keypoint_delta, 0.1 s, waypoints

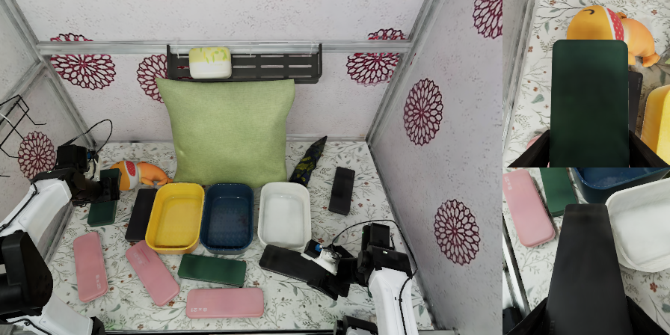R 169 758 277, -57 77 28, 40 -4 91, 70. L -448 735 503, -7 88 46, 99 -1 17, 70. Camera 878, 0 77 64, 100 0 0

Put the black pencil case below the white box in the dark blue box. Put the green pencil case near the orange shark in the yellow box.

R501528492524506519487513445 L520502487448503492531501499
